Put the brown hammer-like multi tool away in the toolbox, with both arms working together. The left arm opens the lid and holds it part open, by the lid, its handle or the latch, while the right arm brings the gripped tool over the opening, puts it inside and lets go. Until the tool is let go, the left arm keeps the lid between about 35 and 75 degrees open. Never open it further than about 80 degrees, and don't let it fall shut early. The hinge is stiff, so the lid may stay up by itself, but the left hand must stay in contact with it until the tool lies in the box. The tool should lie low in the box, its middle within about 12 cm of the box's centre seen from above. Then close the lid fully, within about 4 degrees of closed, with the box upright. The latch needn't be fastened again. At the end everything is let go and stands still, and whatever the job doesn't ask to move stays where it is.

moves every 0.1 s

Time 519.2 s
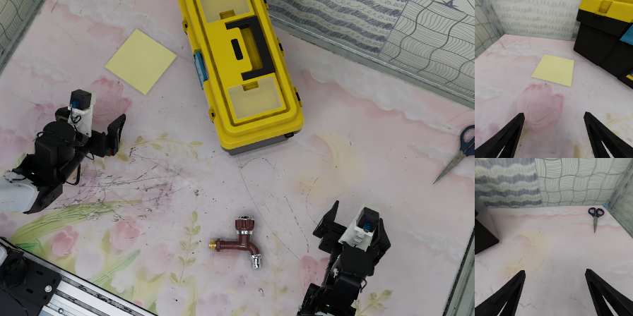C575 R558780300534544583591505460088 L425788355536546581593491464088

R496498499499500504460 L503497501499500496500
R492496498498501509460 L505494502498501492500
R478489496494503521470 L514487505496502480500
R466481496491505530491 L523480508494503470500
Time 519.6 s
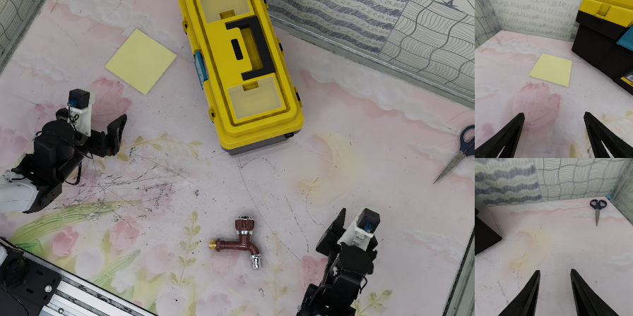C575 R555779299531550581590512458042 L426788355540546579592481464088

R447479493484510540495 L534471512490505458500
R434489484476515547500 L542465516488508451500
R424507472466521549500 L548465516483511447500
R422518462459527546500 L552466514481514446500
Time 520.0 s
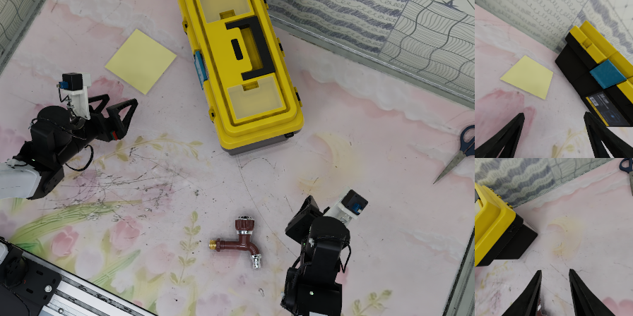C575 R533769302510570571576540449039 L438782359561534572573439468088

R424523456455534537500 L556468513477518447500
R427525455453539529500 L557468513475520449500
R436528456454543517500 L556469512474523454500
R444528457455546507500 L555470510473524457500
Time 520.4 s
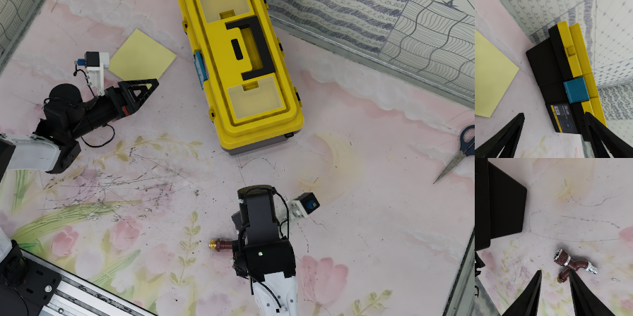C575 R506775295499594535547531417039 L456777364583516554531407481088

R461525462462544498500 L548476507475524466500
R475522466468540491500 L542481504477522472500
R492515471477532489500 L530485500483518481500
R501508477484524488500 L521488498488514487500
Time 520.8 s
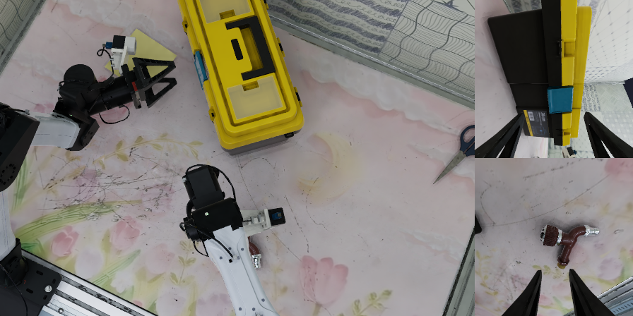C575 R493783290507600505518504402039 L467772368593503537504400499088

R507502482490516490500 L513492495493510492500
R509498487493509492500 L509494495497507495500
R509497490495505494500 L506496496499504497500
R508498492496503495500 L505497497500503498500
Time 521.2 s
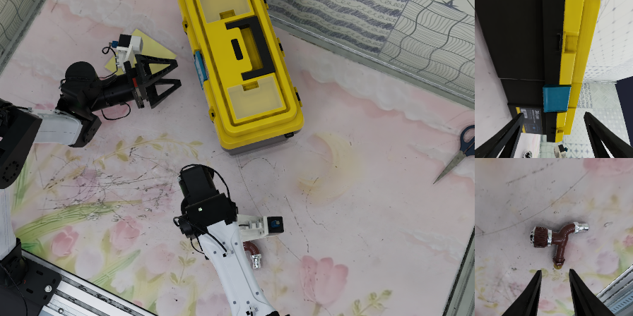C575 R494783288510599500508500400039 L469771367595501533499400505088

R507499493496502495500 L505497498501503498500
R507499493496501495500 L505498498502503499500
R506499494497501495500 L505498499
R504499495498500497500 L503499499
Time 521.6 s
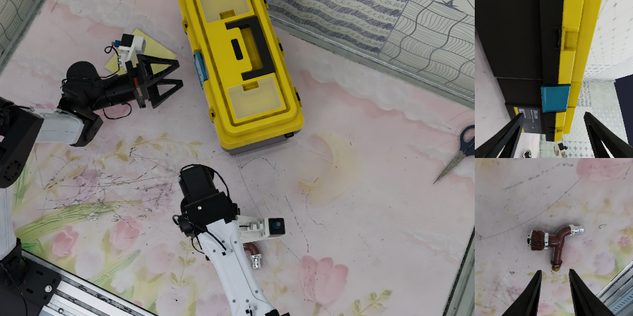C575 R495783286514599498507497400039 L470770366595500530498400505088

R502499497
hold
hold
hold
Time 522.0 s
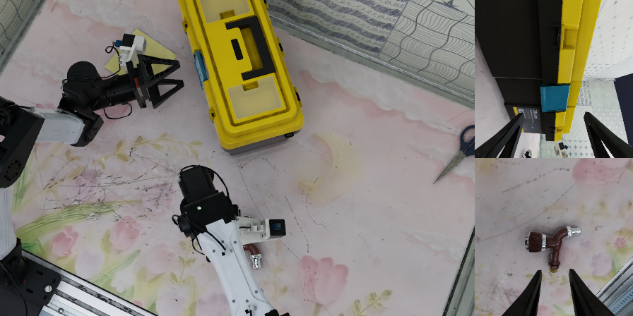C575 R496783286515599497507496400039 L470770366595499530498400504088

hold
hold
R499503500 L506498500
R498506500 L513495499
R496515499500499500500 L523496502
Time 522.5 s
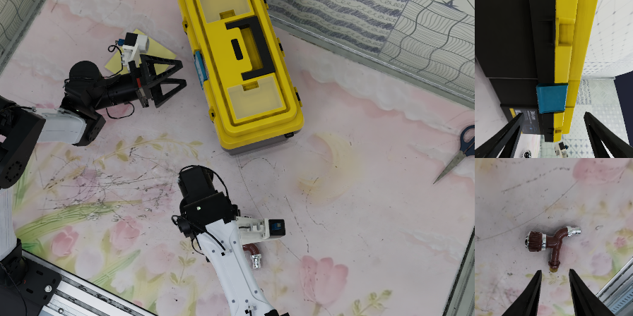C575 R495783286515599497507496400039 L473768365596498528497400502088

R495524498500498500500 L529499506
R497532497 L524503510497497501500
R498534498 L516508510496496502500
R499530501 L507504509496496502500
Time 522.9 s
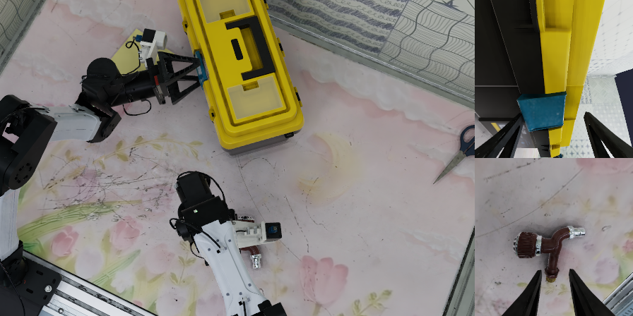C575 R495791284516599496509494401039 L481767366596497527496400501088

R498527502 L502497508496496502500
R498523502 L500491506496497502500
R499520501 L498486504497497502500
R500516501 L497479502498497501500
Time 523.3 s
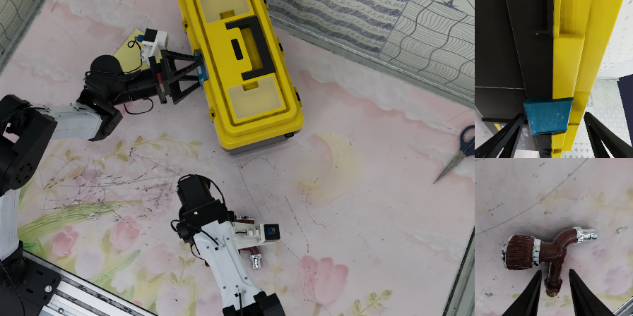C575 R494796285515599497509495401039 L481768367596500528499400505088

R500513500 L495471502
R501509499 L491470500
R501507498 L487475499
R501506497 L483474498
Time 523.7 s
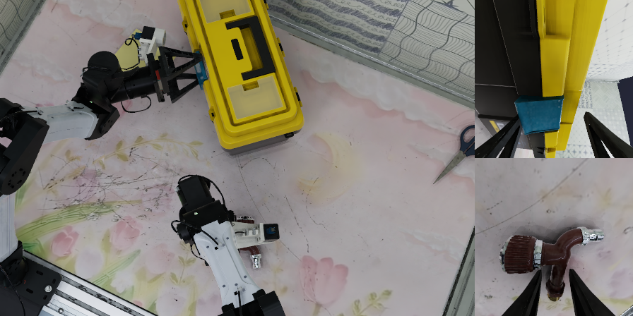C575 R494797285515599498509496400039 L480765367596502529500400507088

R502506497 L481472496502499498500
R502506497 L482472495503499497500
R501505497 L483472495504500497500
R501503499 L486474495504499497500
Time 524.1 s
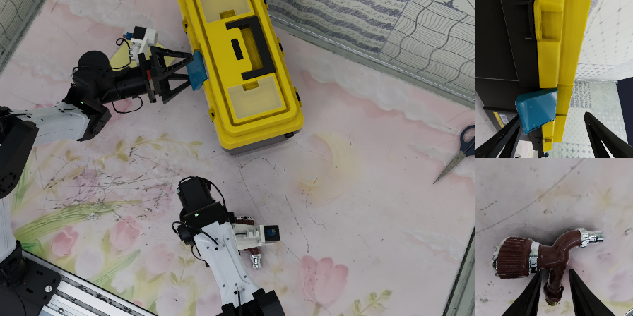C575 R494799285515599497509496400039 L476763366596503529501400507088

R501502500 L488476496504499497500
L491478496504499497500
L493480497503500497500
L494481497503500497500
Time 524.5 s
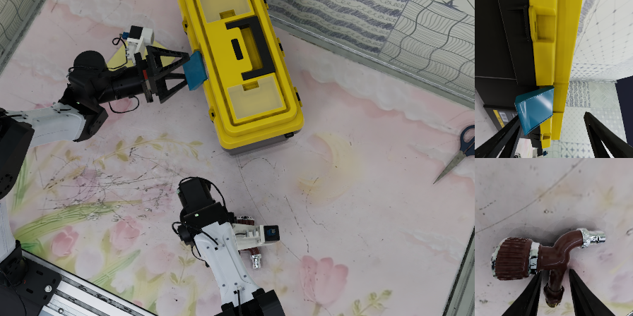C575 R494799285515599497509496400039 L475762366596502529500400507088

L494481497503500497500
L494481497503499498500
L494481498503499498500
L496484498503499498500
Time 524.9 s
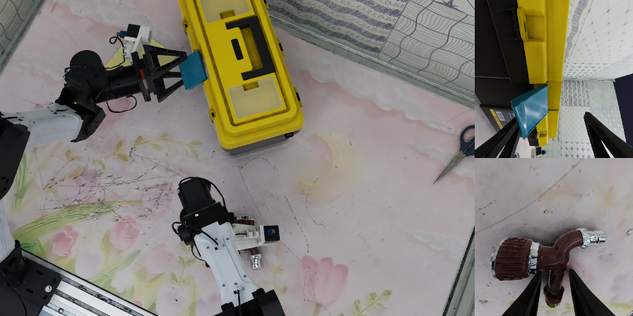C575 R494799285515599497509496400039 L474758366596500529499400504088

L498491499
L499502500
L499508500
L499507500
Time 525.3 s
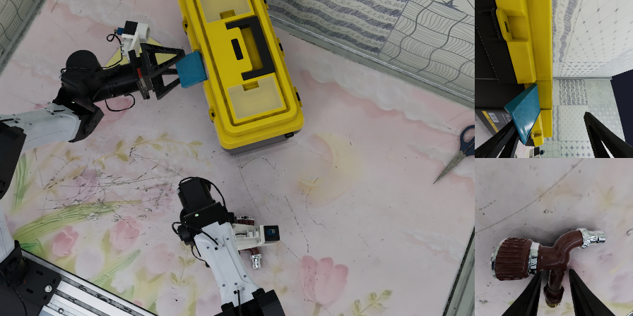C575 R494799285515599497509496400039 L474756365596498529497400502088

L499506501
L500505501
L500504501
L500504501
L500504501
L500504501
L500504501
L500504501
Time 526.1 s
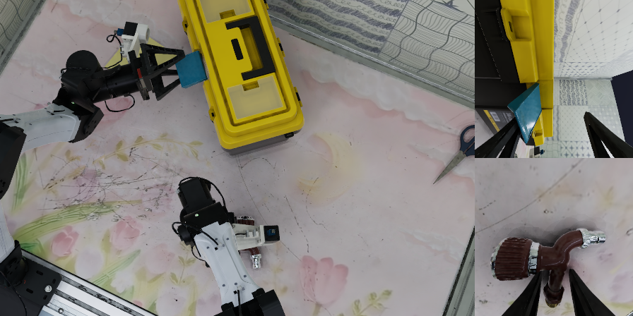C575 R494799285515599497509496400039 L474756365596499530498400503088

L500503501
L500503501
L500502500
hold
hold
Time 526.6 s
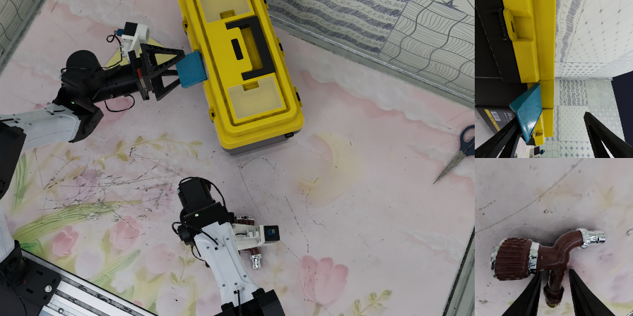C575 R494799285515599497509496400039 L474757365596499530498400503088

R500500499500499500461 L500508500
R500500499500499500461 L500515500
R499500500500499500481 L499523500506501502500
R499500500500499501481 L498526500514500504500
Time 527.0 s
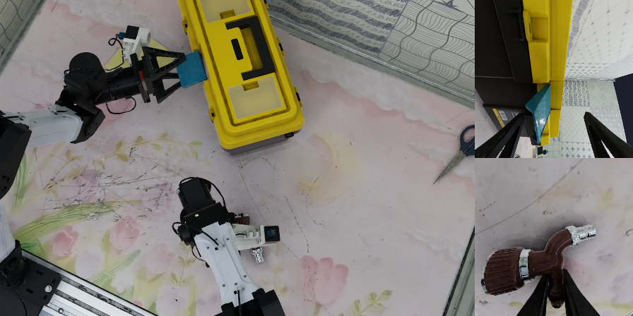C575 R494799285515599498508496400020 L474762366595501530500400504088

R499500500500499501481 L497520500534501508500
L498511499551501512500
R499495500 L499501499566502516500
R499489500 L500496498575502518500
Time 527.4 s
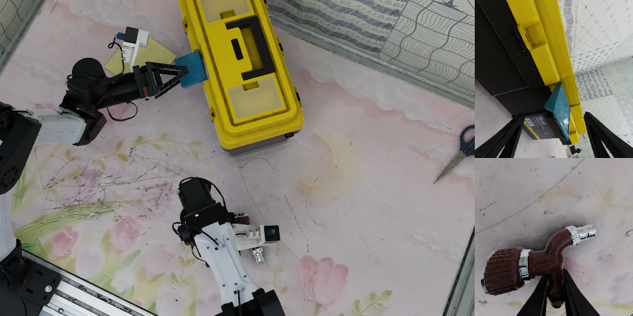C575 R494799285515599498509496400020 L473769367596501529512408464088

R499476500 L502494498579503520500
R499462500 L503496499581503522500
R498450502 L505498499574502520500
R497443505503500502490 L507497500567502518500
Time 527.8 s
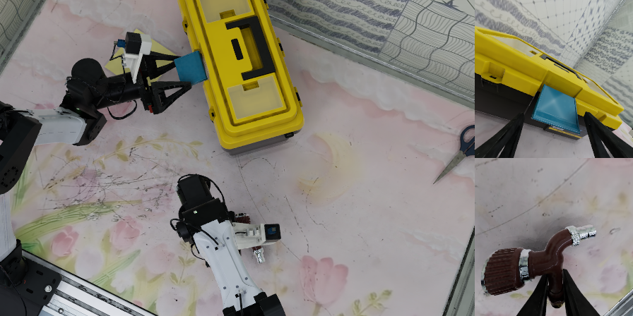C575 R495793284516599495509494401020 L472769369596500527525456413088

R498451503503500502490 L507497500550502513500
R499463500 L506495502537501509500
R500476498 L506493502524501505500
R499481499 L505494502515501502500
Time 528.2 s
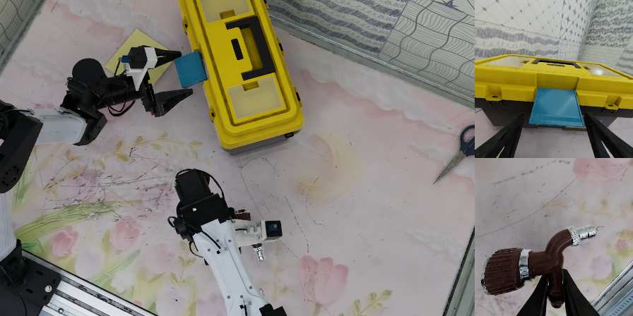C575 R495786284517598494510493401020 L472769371596501526526489404088

R498482502503501502490 L505494501509501500500
R497483505504501502490 L505495501506501500500
R496483506505501503490 L505494501505501499500
R496483506505501503490 L505494501505501499500
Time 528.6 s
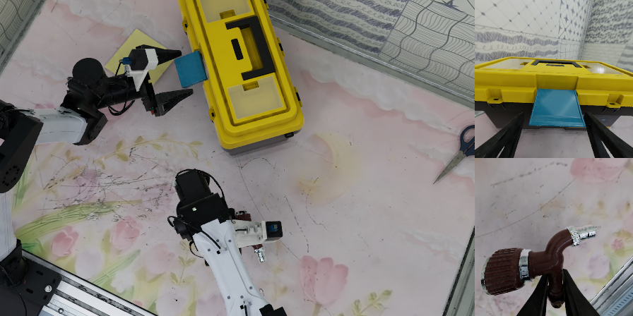C575 R495785284517598494510493401020 L472769371596501526526493404088

R497485505504501502490 L505495501504501499500
R497489503503500502490 L504496500503501499500
R498496501 L502497499
L501498499
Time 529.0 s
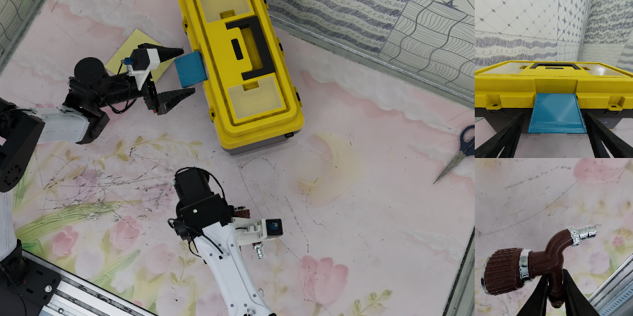C575 R494781285515599498510496401020 L473768371597499526526496403088

R499502499
hold
hold
hold
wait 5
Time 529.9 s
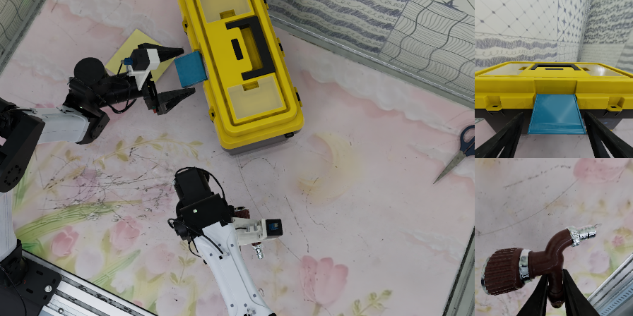C575 R494781285515599498510496401020 L473767371597499526526496403088

R501499500500497500490 L500500499499500500460
R501496501501494500490 L501500497499500500460
R503487504504486500490 L501500498499500500460
R505479506506479501490 L500500499499499500460
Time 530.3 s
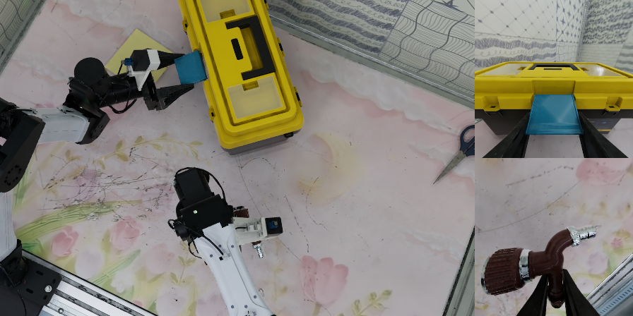C575 R494780285514599499516497401020 L473767371597499525525496403064

R508469511510468500490 L500497499499499501460
R512463516513460498490 L500494499499499501460
R516463520516453494490 L501485499499499503490
R519463523517449490490 L501475499498499504490
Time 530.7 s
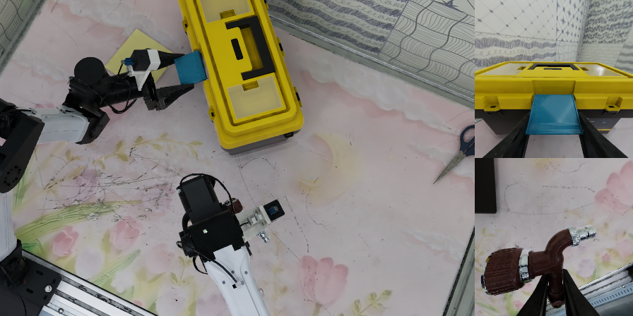C575 R495769286510598514551507414020 L473767371597501525525496403064

R522467528519448485490 L505462500498499506490
R522468532520447482490 L508449501498499505490
R521471535521448478490 L513436504499499504490
R521471537523449475490 L516429505499499503490
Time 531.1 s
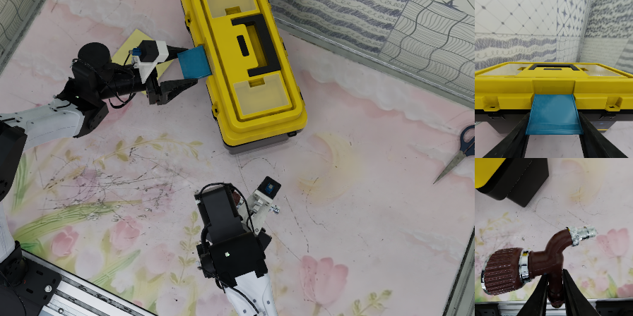C575 R500761291510594533587508451020 L476760371596511525525496403064

R519473540524451472490 L519429505499499503490
R518472542525453469490 L520432505499499504490
R516473545525456467490 L523435506499499504490
R514473546526459466490 L524438506499499504490
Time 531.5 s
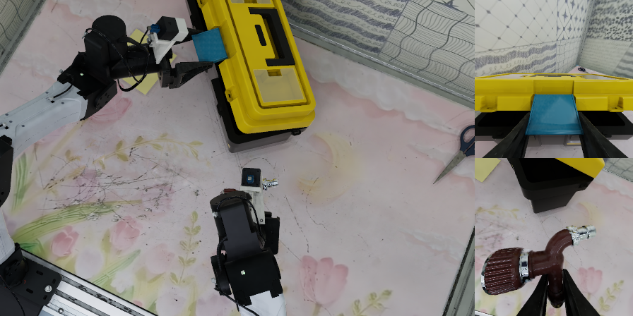C575 R505759296513585552599488496020 L484746374595518524525496403064

R512473544525465467490 L525443506499499503490
R510472542524470469490 L525452507499499503490
R507471539523477474490 L524465507499499503490
R506471536521482478490 L522473506499499503490
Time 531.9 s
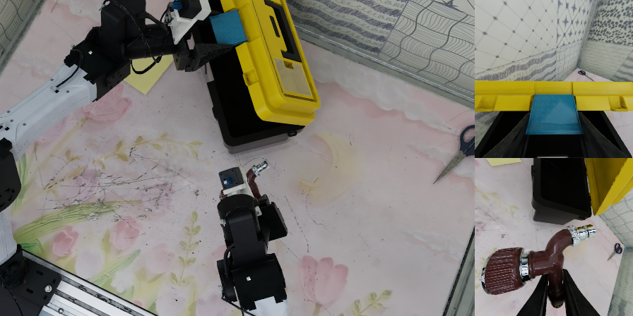C575 R507759302516574565589460524020 L493736376594524524525496403064

R505472530519488484490 L517477505500499502490
R505473526517492489490 L514477503500499501490
R504474522515496494490 L509480502
R504475519514499497490 L507483502
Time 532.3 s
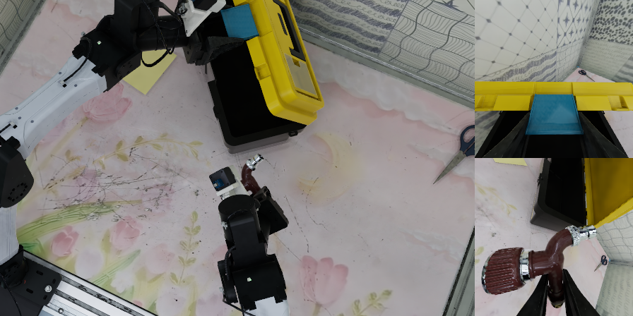C575 R507758305516569570580449531020 L497733378593527523526495403064

R504476517513500499490 L504485501
R504478516512501500490 L503486501
R503479515512501501490 L503487501
R502480514511502501490 L503487501
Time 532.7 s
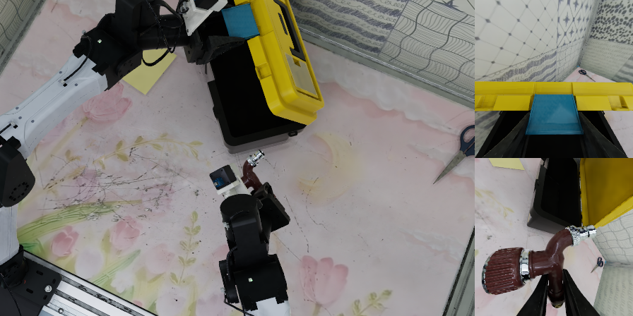C575 R508756307517566573580447529020 L497733378593528523526495403064

R501484511509501501490 L503487501
R500488509506501501490 L503487501
R499492506504500501490 L502487500
R499496503 L501488500
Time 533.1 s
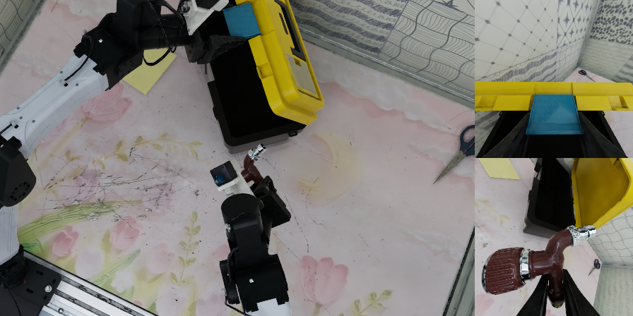C575 R509753309517561577580446525020 L498732378593528524526495404064

R499497502 L500489500
L500489501
L500489501
L500489500
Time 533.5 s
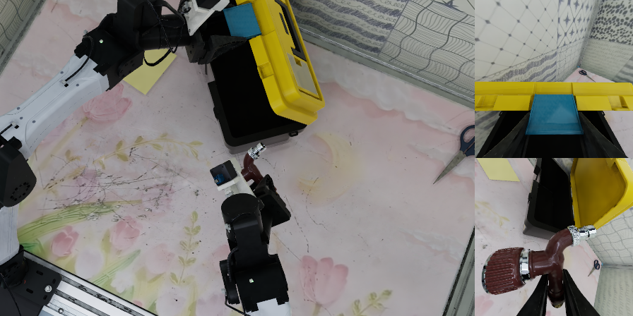C575 R508752309517561578580446525020 L498732378593528524526495404064

L500489501
L499490501
L499490500
L499491500
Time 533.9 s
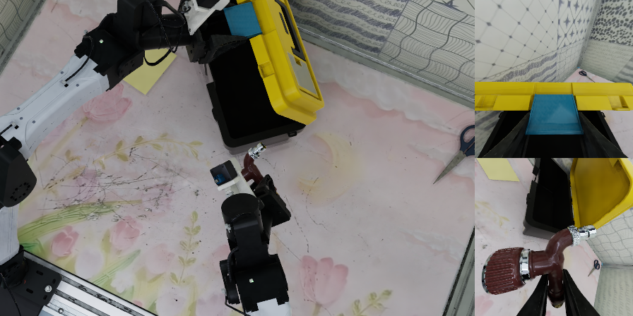C575 R509752309517561578580446525020 L498731378593527524526495404064

L499493500
L499493500
L498494500
L498495500
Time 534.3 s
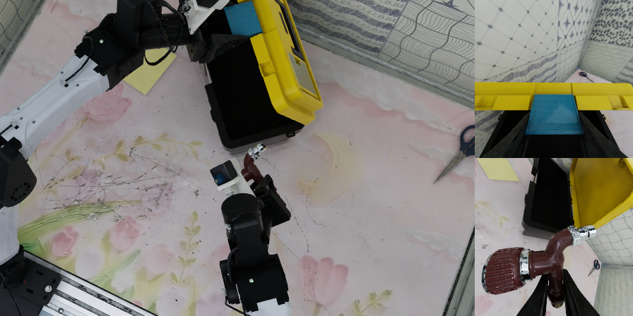C575 R509752309517561578580446525020 L499731378593526524526495404064

L498496500
L499496499
L499497499
L499497499
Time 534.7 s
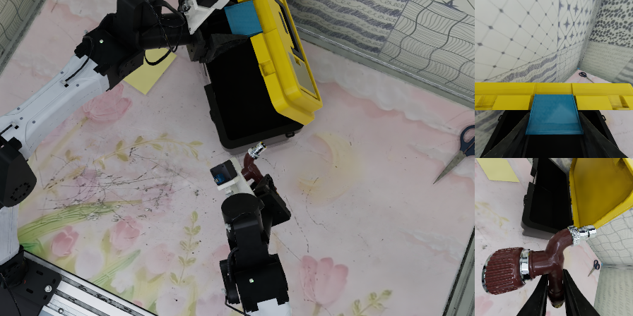C575 R508752309517560578580445524020 L499730378593526524526495404064

L499497499
L499497498
L500497498
L499497498
L500497498
L499497499
L499497499
L499497499
L500498498
R500501504 L500498498
R500500508 L500498499
R500501520502500500490 L499498499
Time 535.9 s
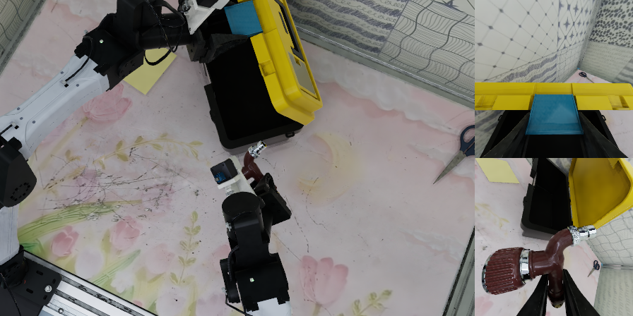C575 R509751310517560578580446524020 L499730378593526524526495404064

R500504530 L500498499
R500507544503501500490 L500498498
R500505554505502501490 L500498498
R499503562507503502490 L499498499
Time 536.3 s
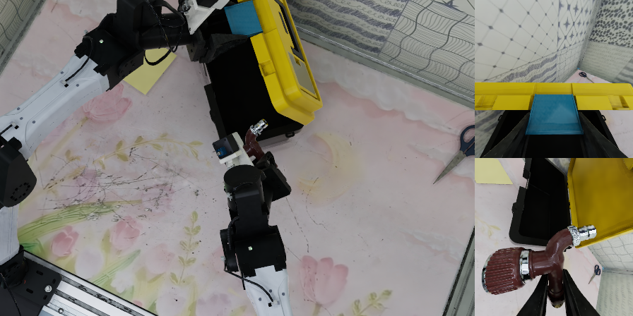C575 R509754323519560577581446523020 L499730378593526524526495404064

R499503565507504502490 L499498499
R499507565506505503490 L500498499
R499512564505506503490 L500498499
R500521560502508504490 L500498499
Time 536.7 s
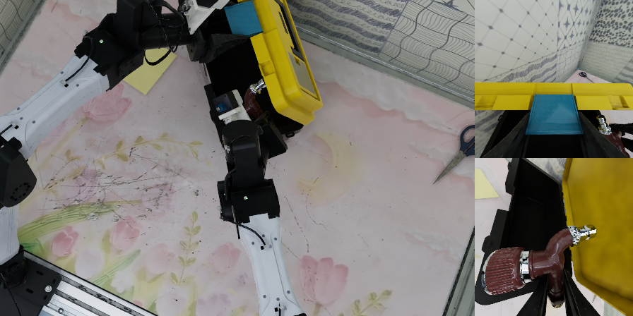C575 R509756344521558579582446518020 L499730378593526524526495404064

R501528557500509505490 L500498499
R502537548496509505490 L500498499
R503546539492508504490 L500498499
R503553528488506504490 L500498499
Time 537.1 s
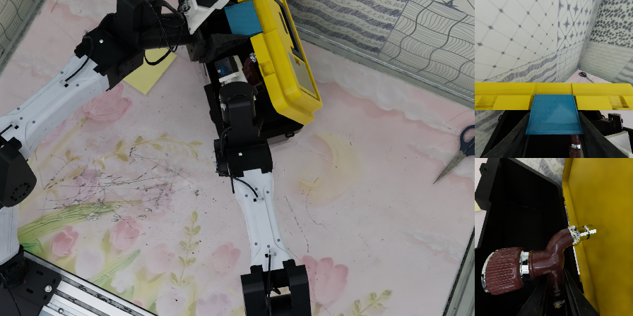C575 R508764362522559577586450514020 L499730378593526524526495404064

R502557520485504503490
R501557512484502503490
R499557507483500504490
R498554501484499504490
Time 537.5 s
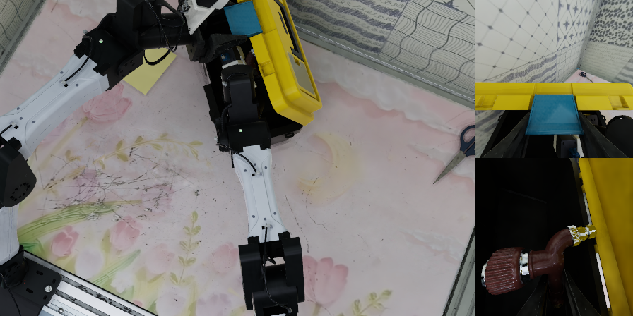C575 R508776369522568570587454518020 L499730378593526524526495404064

R497552499484498504490
R497548496485497503490
R496544495487497503490
R497540493488497502490
